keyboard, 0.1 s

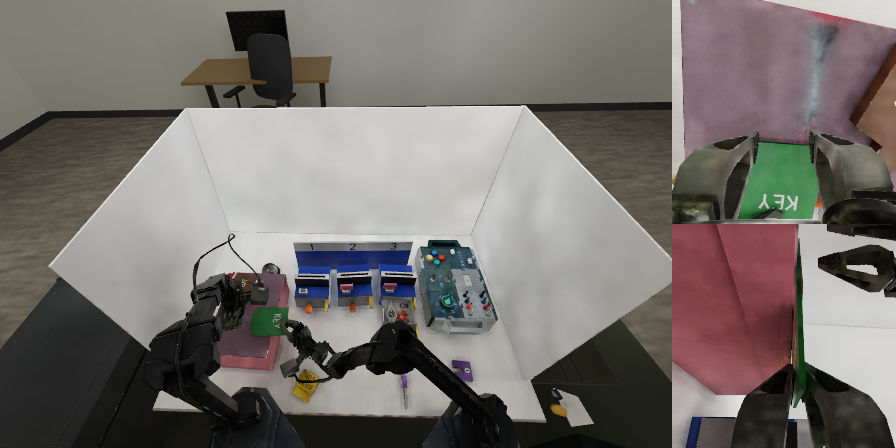R -202 890 415, -78 1 63, -1 -100 1, 3. L -331 852 413, 0 100 1, -11 -1 99, 42. Camera 1010, -2 72 69, 100 3 0

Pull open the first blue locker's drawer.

R> d12 r15 s4 i2 q6 l2 x3 L> x1
